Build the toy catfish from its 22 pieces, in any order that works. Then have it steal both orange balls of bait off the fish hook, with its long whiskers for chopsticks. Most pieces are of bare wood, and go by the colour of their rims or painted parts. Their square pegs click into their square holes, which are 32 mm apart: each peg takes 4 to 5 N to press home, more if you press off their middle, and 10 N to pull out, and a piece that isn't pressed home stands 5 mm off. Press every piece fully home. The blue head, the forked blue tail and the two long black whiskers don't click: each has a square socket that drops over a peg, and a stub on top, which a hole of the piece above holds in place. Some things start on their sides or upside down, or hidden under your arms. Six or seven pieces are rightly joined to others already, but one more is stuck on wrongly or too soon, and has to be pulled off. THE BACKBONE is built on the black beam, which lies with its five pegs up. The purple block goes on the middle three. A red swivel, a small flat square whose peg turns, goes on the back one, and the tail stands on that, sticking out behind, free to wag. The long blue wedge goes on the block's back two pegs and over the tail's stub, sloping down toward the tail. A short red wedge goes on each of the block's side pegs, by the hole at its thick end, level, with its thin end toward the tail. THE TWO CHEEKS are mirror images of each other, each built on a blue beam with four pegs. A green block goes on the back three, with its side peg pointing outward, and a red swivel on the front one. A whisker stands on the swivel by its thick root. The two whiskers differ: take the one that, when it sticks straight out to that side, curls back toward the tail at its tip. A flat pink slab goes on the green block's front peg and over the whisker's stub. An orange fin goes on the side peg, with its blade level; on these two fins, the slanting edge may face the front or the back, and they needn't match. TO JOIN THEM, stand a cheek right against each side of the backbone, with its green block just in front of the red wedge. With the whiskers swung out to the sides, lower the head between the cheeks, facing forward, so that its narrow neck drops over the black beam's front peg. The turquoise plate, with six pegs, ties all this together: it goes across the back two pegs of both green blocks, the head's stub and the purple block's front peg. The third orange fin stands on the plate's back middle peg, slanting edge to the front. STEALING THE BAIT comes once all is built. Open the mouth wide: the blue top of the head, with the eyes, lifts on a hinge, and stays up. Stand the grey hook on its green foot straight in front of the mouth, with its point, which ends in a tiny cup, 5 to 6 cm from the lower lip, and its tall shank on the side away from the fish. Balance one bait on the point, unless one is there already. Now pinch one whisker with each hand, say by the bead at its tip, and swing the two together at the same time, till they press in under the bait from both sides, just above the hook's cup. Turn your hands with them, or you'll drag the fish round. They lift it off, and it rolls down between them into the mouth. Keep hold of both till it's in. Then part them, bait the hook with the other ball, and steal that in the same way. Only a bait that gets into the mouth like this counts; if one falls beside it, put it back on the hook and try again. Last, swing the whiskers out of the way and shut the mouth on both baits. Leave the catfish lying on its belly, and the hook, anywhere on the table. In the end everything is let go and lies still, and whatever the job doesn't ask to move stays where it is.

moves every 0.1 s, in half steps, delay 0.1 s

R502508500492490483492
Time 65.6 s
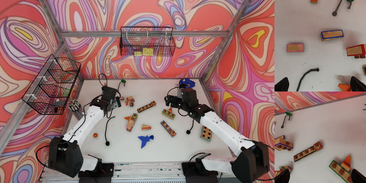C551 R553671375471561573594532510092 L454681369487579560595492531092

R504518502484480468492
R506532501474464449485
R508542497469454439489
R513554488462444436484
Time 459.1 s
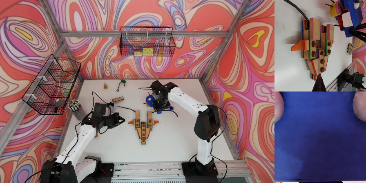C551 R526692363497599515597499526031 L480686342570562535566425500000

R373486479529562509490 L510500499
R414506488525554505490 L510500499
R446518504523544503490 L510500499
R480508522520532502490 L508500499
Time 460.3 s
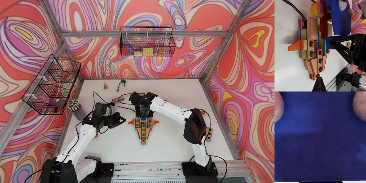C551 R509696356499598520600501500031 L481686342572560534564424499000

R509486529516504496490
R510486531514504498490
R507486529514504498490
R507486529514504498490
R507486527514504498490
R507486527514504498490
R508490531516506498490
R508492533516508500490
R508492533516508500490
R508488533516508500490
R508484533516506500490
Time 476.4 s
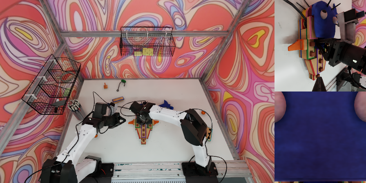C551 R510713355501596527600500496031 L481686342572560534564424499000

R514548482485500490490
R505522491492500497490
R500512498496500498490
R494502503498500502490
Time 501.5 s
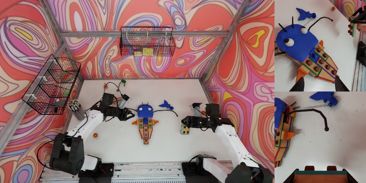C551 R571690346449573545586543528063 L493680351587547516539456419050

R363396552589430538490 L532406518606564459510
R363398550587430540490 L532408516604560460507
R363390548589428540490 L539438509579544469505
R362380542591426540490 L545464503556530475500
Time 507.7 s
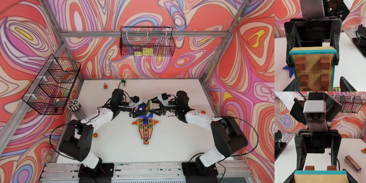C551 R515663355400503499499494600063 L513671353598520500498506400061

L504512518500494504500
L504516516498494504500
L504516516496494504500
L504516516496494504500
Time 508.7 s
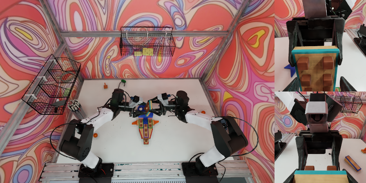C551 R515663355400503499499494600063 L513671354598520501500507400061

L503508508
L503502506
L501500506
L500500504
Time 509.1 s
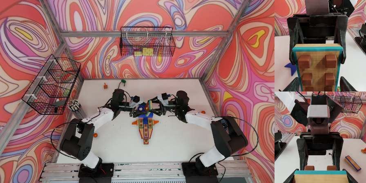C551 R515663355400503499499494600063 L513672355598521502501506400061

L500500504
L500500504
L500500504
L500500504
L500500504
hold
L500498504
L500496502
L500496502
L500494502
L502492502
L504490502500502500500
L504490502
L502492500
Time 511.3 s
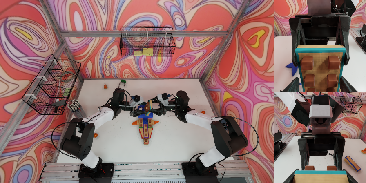C551 R515663355400503499499494600063 L514672355598521502501506400061

hold
hold
hold
hold
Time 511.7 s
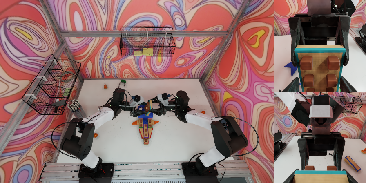C551 R515663355400503499499494600063 L514672355598522502501505400061

L500498498502502500460
L500498498502502500460
L500498498502502500460
L500498500502502500460
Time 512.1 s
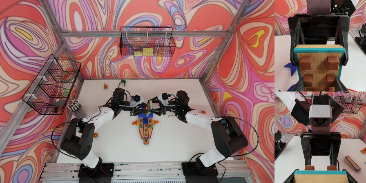C551 R515662355400503499499494600063 L514672355598522502501505400044

L500498500502502500460
hold
hold
R498504500
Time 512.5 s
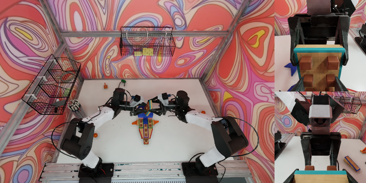C551 R515662355400503499499493600063 L514672355598522501500505400044

R498504500
hold
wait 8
R500504500500498500514
R500504500500498500514
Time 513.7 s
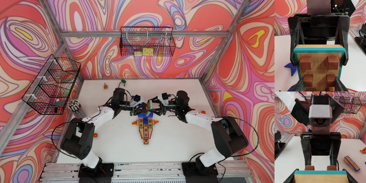C551 R515662355400503500499493600063 L514672355598522501500505400044

R500504500500498500513
hold
hold
hold
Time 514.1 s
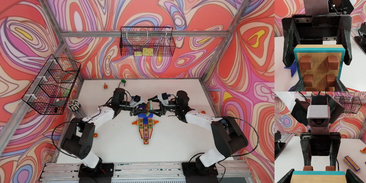C551 R515663355400503499499494600076 L514672355598522500499507400044

R520492496
R539482493504500502500
R570480494500506500500
R594482493496514498500
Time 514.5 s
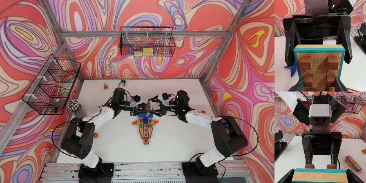C551 R518661356400503499499493600076 L514672355598522500499506400044

R603490488481530490500
R599500484466546486500
R591498485457558481500
R588502494451568478500
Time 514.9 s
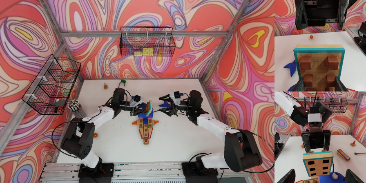C551 R533655354402506517517499599076 L514672355598522500499505400044

R589518502442572473500 L486486498500496502490
R593532505436574471500 L471474497503492506490
R587534506440564473500 L477488491491484527490
R583538500449552476500 L487506489483474546490
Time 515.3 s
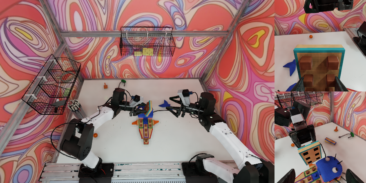C551 R545651354413522544548515586076 L512670354597524502501504400044

R559554501458534483500 L499542488474472568490
R536564500464522488500 L502580482464474585490
R520552498477512491500 L495596478465480597490
R514536498485508494500 L485604478468484604490
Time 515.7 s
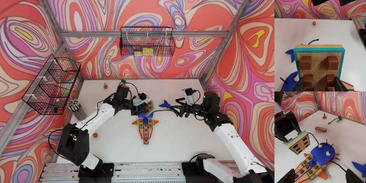C551 R550656355421535550560525576076 L516671353585552508511497401044

R512524497491506495500 L475604473475492610490
R510516497496504496500 L466598466481500611490
R510514497496504496500 L460588466489508612490
R508512497 L454584465493514612490
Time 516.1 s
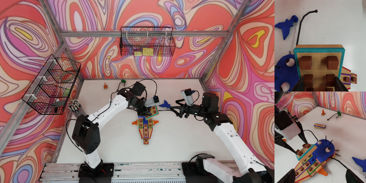C551 R551658355422537550560526575076 L519681352552586504513496401044

R508512499 L450580466498520603490
R508510499 L446576468499522597490
R508510499 L440574473498516571490
R508508499 L443568480498510549490
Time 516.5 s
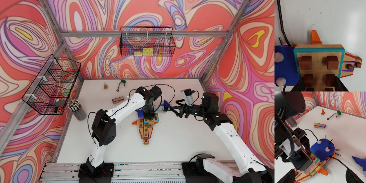C551 R551658355422538550561527575076 L519691348514599502503502400044

R508508499 L448552484496504531490
R508508499 L459538491495502523490
R508508499 L471522495498502516490
R508508499 L475518495497502512490
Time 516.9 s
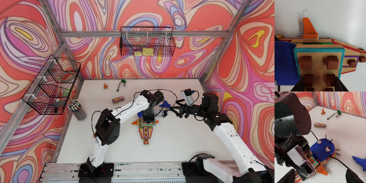C551 R551659355422538550561527575076 L516695347506600502502502400044

R508508499 L475518495495502513490
R506506499 L475518491495502513490
R506504499 L475516491495502513490
R504504498 L475516491495502513490
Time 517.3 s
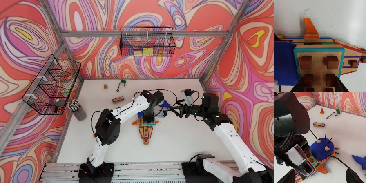C551 R551659355423539550562527574076 L516696347506600502502502400044

R504502498 L475514491493502513490
R504502498 L475514491493502513490
R504502498 L477512491493502513490
L479512490495502511490
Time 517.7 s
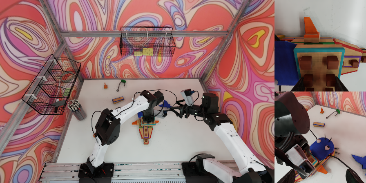C551 R551659355423539550562527574076 L515696347505600502502502400044

L479512490495502511490
L479512492495502511490
L481512492495502511490
L481512492495502511490
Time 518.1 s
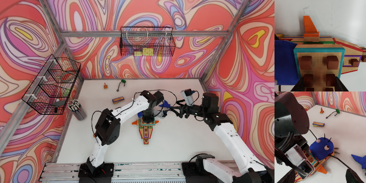C551 R552659355423539550562527574076 L515696347505600502501502400044

L481512492495502511490
R500504498 L481512492493502511490
R500504500 L481512490493502509490
L483510492495500509490
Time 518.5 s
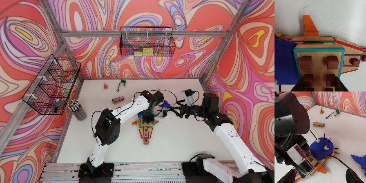C551 R552659354423539550562526574076 L514696347504600502501502400044

L485510494495500509490
L485510494495500507490
L487510493495500507490
L487510493495500507490
L487510493495500507490
L487510493495500507490
L487510493495500507490
L487510493495500507490
L489510495497500506490
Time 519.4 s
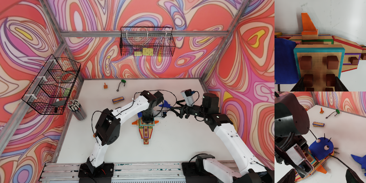C551 R552659354423539550562526574076 L514696346502600501501501400044

L492506497
L494504499
L494504499
L496504500
L496504500
L496504500
L496502500
L496502500
L496502500
L496502500
L496502500
L496502500
L496502500
L496508502
L496514504
L498516504
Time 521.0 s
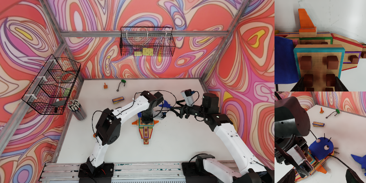C551 R552659354423539550562527574076 L512698346500600500501500400044

L503518508
L505516511
L507516511
L507510511
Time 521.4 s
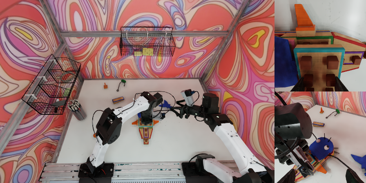C551 R552659354423539550562527574076 L511700346499600499501499400044

L507506509
L507502507
L507500507
L507500505
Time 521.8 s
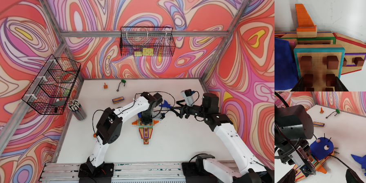C551 R552659354423539550562527574076 L512701347499600499501499400044

L507500505
L507500505
L507500505
L507500505
L505500505
L502500504
hold
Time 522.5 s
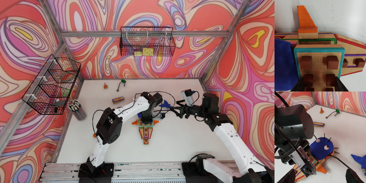C551 R552659354423539550562527574076 L512701347500600500501500400044

hold
L502502504
L503504506
L503504506
L502504504
hold
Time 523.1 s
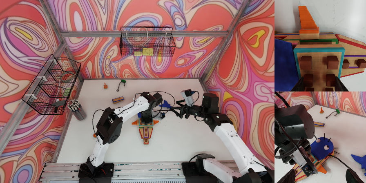C551 R552659354423539550562527574076 L512702348500600500501500400044

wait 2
L502506502500498502490
L500512500498500502490
L500514500
L500512500498500502490
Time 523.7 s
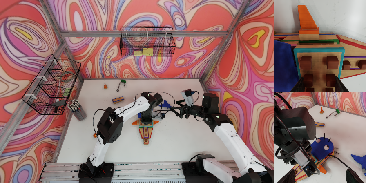C551 R552659354423539550562527574076 L512703348499600499501499400044

L500514498496498502490
L500514498
L500514498
L498512498
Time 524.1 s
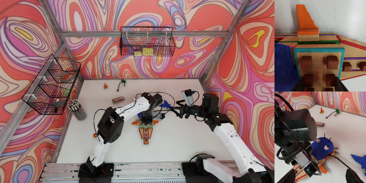C551 R552659354423539550562527574076 L512704348498600499501499400044

L498506498
L498506498
L498506498
L498506498
L498506498
L500506498
L500506498
L500504498
L498506498
L500506498
L498506498
L500504498
L498508498502500502490
L498510496504500500490
L493522493500500502490
L491534489497500506490
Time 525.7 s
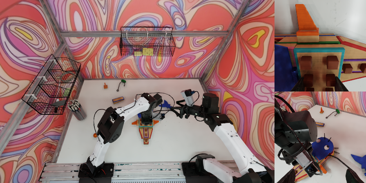C551 R552659354423539550562527574076 L512705348500600499501499400044

L486546486491500513490
L482558482490500515490
L477570478486500518490
L473580473482500522490
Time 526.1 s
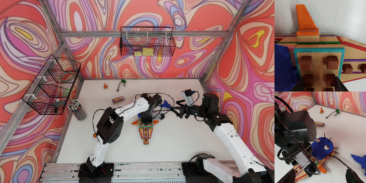C551 R552659354423539550562527574076 L512705348500600500501500400044

L468592469479500525490
L464602464477500529490
L459610460475500531490
L455618457472500534490
